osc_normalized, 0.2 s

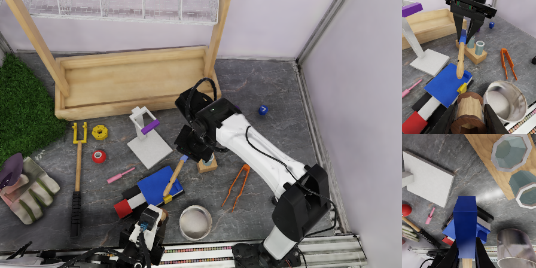R 282 -63 133, -2 26 -96, -47 -86 -22, 17. L 100 17 169, 78 -44 -46, -47 -88 4, 32. Camera 5 -6 865, 42 -13 -90, -6 -99 11

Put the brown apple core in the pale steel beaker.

[0.000, 0.000, 0.000, 0.000, 0.000, 0.000, 1.00, -0.027, -0.075, 0.006, 0.102, 0.190, -0.020, 0.38]
